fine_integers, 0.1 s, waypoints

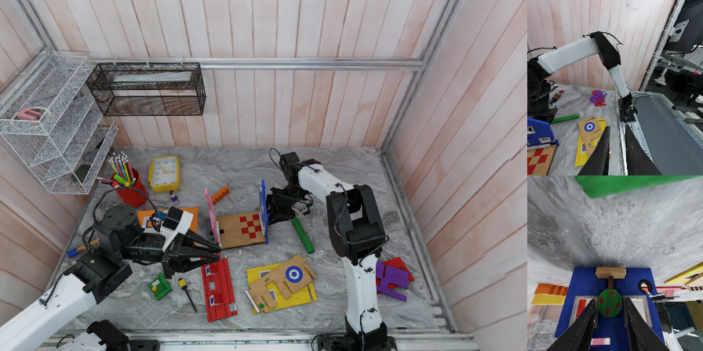R 372 -85 64, -11 53 -84, -98 -18 1, 37. L 137 40 307, -9 -99 -7, -98 7 19, 21. Camera -124 -62 877, 64 -1 -77, -1 -100 0
37210,-8513,6355,-20860,17338,6215,3716,13712,3996,30742,12922,-11617,9686,2073

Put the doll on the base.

36695,-9506,7355,-20863,17355,6125,3666,14726,4981,30742,13063,-11626,9597,2122
